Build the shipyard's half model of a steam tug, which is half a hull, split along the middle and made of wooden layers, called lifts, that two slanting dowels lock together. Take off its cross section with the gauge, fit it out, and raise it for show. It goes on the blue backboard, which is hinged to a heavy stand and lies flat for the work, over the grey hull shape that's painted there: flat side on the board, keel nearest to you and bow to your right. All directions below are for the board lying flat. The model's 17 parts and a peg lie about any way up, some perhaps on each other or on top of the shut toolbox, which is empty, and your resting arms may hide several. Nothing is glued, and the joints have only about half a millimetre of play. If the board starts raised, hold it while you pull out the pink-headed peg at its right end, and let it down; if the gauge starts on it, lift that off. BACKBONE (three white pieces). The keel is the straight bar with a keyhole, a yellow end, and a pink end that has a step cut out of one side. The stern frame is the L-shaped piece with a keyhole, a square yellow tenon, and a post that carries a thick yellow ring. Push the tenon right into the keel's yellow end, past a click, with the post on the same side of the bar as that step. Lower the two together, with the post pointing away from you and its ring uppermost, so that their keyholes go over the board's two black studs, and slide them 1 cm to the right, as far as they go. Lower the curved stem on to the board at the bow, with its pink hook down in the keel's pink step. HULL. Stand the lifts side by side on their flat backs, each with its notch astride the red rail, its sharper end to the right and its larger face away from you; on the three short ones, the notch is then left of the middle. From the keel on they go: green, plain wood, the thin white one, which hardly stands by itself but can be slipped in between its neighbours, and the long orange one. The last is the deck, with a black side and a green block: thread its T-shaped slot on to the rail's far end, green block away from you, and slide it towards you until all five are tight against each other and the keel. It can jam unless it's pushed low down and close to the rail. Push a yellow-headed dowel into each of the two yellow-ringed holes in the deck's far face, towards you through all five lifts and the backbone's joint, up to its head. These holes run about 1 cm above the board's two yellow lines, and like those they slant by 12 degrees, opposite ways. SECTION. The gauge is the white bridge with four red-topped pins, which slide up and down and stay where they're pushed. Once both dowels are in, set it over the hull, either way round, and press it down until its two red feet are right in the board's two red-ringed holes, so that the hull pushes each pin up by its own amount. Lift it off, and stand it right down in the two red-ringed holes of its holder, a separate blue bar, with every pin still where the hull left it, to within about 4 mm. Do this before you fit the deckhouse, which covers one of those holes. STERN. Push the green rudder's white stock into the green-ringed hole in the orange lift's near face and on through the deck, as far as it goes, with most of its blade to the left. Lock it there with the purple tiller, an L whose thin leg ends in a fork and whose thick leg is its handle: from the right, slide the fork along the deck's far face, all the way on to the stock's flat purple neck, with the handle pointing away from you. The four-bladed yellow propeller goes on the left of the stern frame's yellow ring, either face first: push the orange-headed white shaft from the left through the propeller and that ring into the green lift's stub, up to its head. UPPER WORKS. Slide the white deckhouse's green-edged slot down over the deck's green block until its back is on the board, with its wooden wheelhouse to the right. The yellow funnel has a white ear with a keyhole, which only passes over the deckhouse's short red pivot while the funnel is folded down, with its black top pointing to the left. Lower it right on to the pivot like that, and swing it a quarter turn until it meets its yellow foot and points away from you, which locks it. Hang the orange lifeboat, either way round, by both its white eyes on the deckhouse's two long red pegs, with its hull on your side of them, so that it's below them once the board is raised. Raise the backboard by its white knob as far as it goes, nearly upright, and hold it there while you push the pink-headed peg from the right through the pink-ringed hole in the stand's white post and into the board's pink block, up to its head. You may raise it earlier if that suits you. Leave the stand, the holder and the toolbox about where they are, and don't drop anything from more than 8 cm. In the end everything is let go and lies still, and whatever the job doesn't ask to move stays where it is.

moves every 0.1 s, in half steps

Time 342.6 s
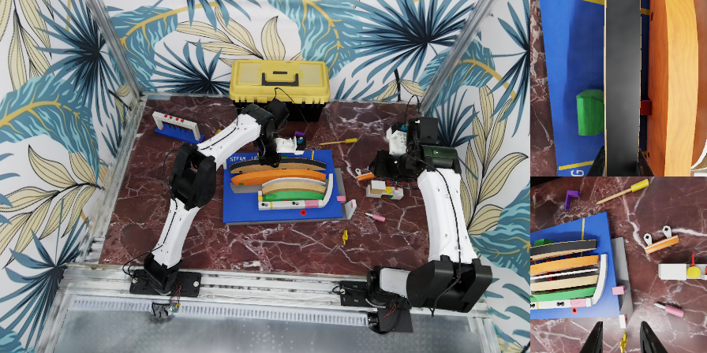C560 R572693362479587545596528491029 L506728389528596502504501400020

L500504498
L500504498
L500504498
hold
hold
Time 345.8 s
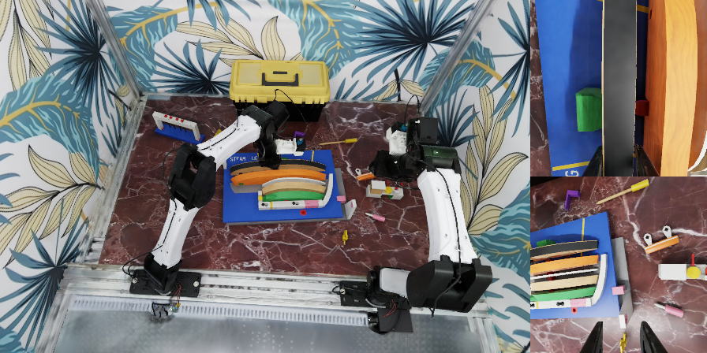C560 R572693362479587545596528492029 L505728388527596502506500400025

L488460503
L486454503
L484452503
L480426501500502496500
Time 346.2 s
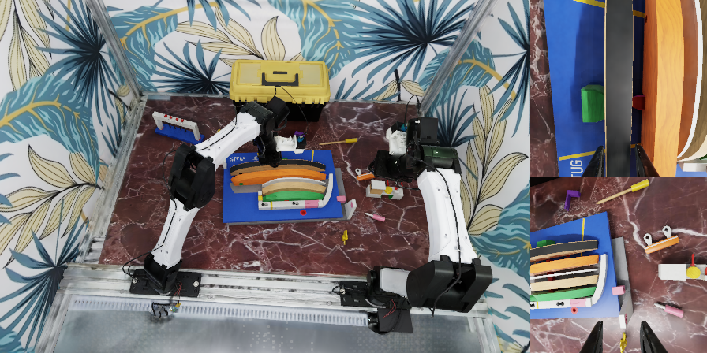C560 R572693362479587545596528492029 L505724388527596502505500400025

L474402504500504494500
L493430522488508471500
L512482535477514453500
L517548545466520440500
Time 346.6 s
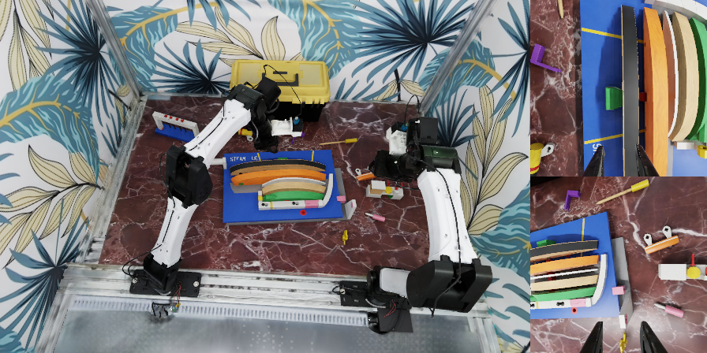C560 R572693362479587545596528492029 L505711393541591500503499400025

L519588553464524432500
L511588551471524428500
L505566552483522425500
L518548535492518436500
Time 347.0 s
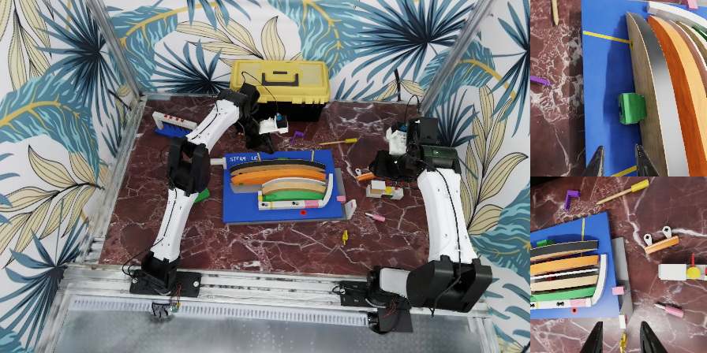C560 R572693362479587545596528492029 L503725401564575484494483402025

L535540522499514450500
L540532505500510466500
L540526495501508478500
L530520496501506484500
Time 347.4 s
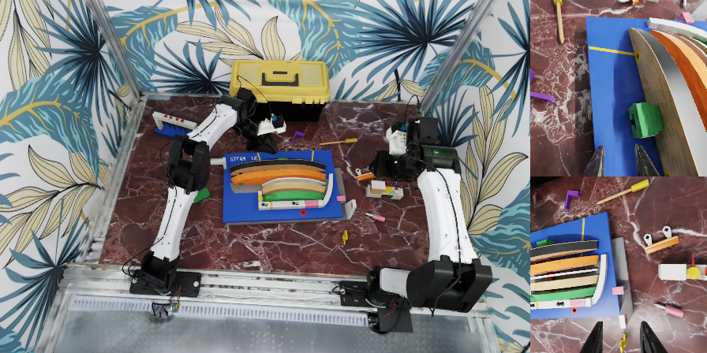C560 R572693362479587545596528492029 L506729403574565482489485402025

L520518497499504488500
L512512499497502490500
L506510502495502492500
L506508500495502492500
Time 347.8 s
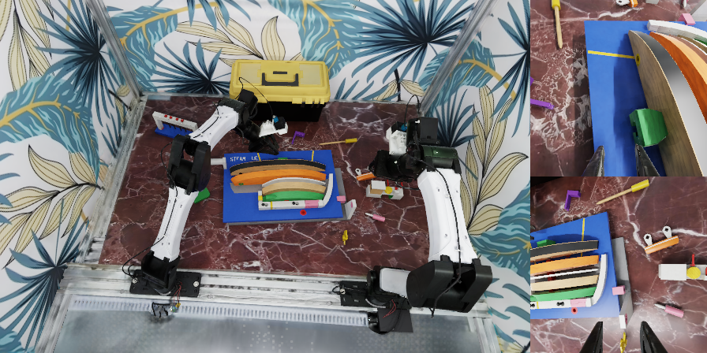C560 R572693362479587545596528492029 L508729403575564482488487402025

L506508498496502494500
L504510500496500494500
L502510502
L500508502
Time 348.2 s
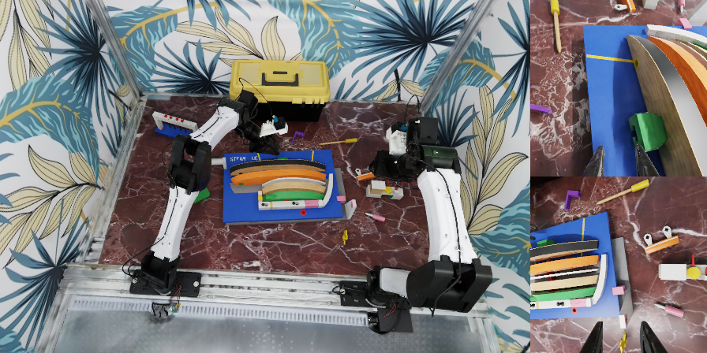C560 R572693362479587545596528492029 L509730403576562481487486402025

L498508500
L498506498
L498504498
hold
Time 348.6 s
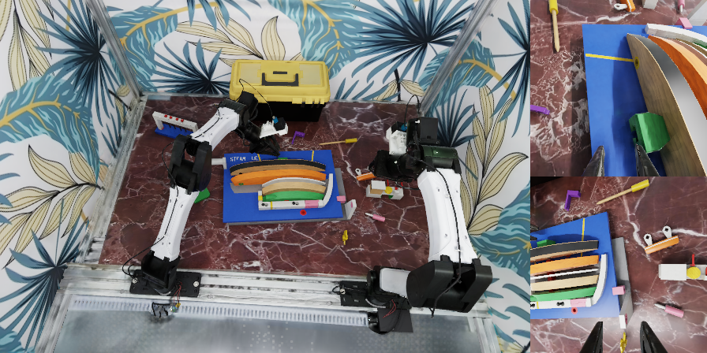C560 R572693362479587545596528492029 L509731403577561480486485402025

hold
hold
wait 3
L500496500
L502504498500500502475
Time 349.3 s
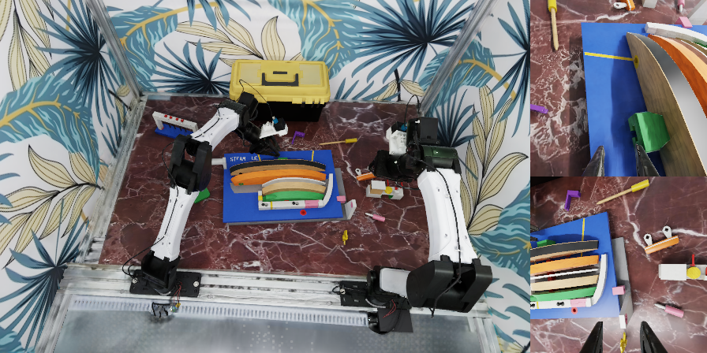C560 R572693362479587545596528492029 L509731402577561480486485402017

L504510496500500502475
L502510498502500502491
L504512498
L506510498
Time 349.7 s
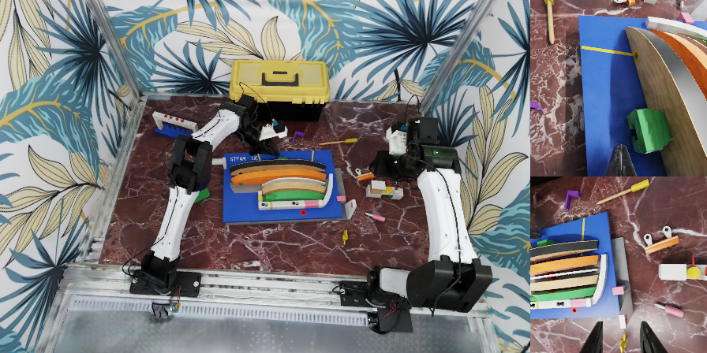C560 R572693362479587545596528492029 L508734402576561479487483402000

L506508500
L508504497
L510502499
L510502497
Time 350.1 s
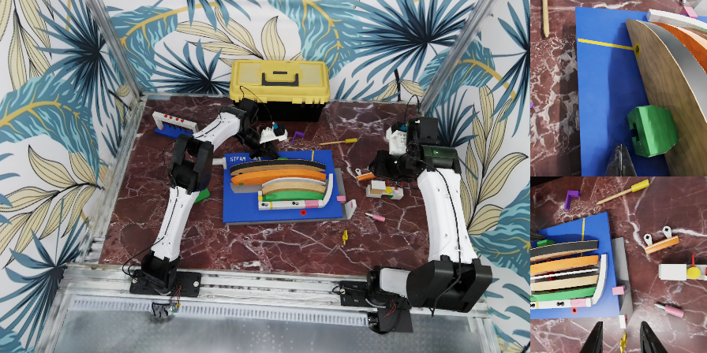C560 R572693362479587545596528492029 L509737401577561479487483402000

L510496499
L506496500
L506496498504502504500
L504496498504502504500
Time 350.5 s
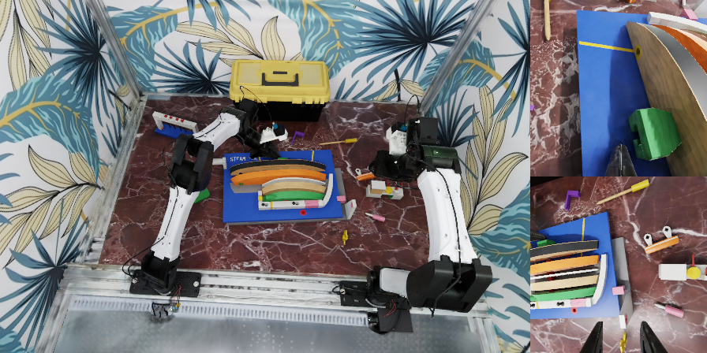C560 R572693362479587545596528492029 L509737401577560479487483402000

L504496498504502504500
L504496498504502504500
L504496498504502504500
L504496498
L504496500
L500496500
L498496502
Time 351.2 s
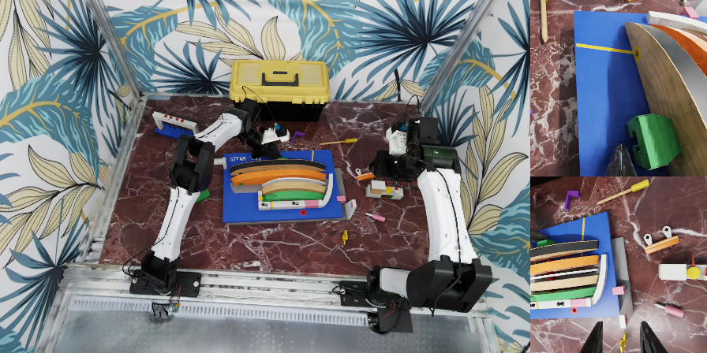C560 R572693362479587545596528492029 L510737401576561480486485402000

L496496504
L496496502
L496496502
L496496502
L496496502
L496496502
L496496502
L496496502
L498496502
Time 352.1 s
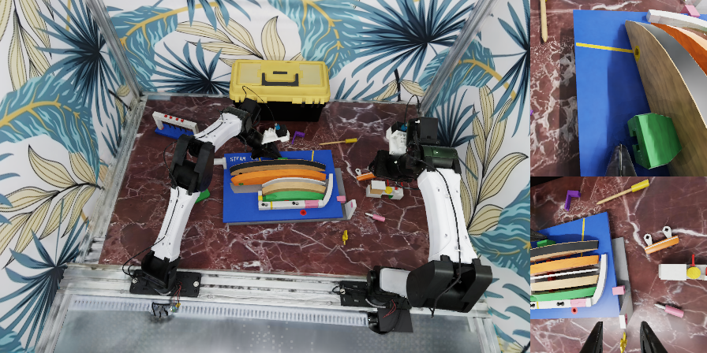C560 R572693362479587545596528492029 L510737401576562480486485402000

L500496500
hold
L502496500
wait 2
L501496490
L503498482498500498500
L504498472494502498500
L506498470494504498500
L510500465492506499500
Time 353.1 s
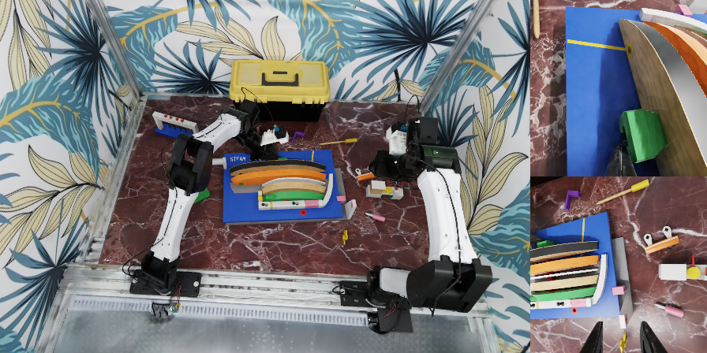C560 R572693362479587545596528492029 L509736398575562479486483402000

L511502457490508497500
L513502453488510497500
L511502449486510497500
L511502447484512497500
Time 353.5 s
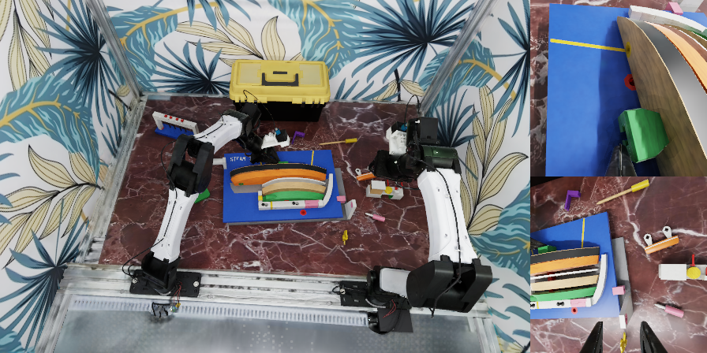C560 R572693362479587545596528492029 L509737394574563475484481403000

L510500443482512495500
L512498441482512495500
L512498435478512495500
L512498433478512495500
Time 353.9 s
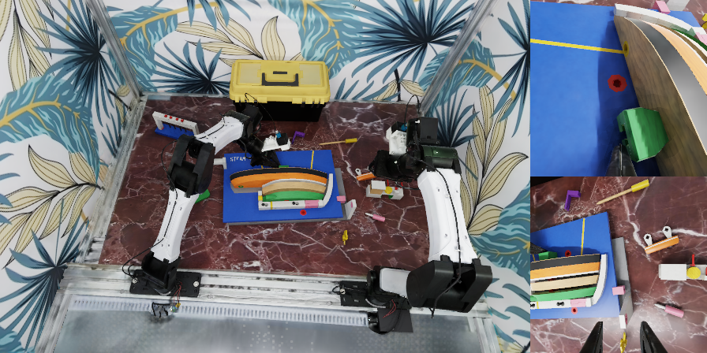C560 R572693362479587545596528492029 L510737390573562471480478404000

L512498431476512496500
L511498429472510498500
L511498425468510498500
L513496421464508500500
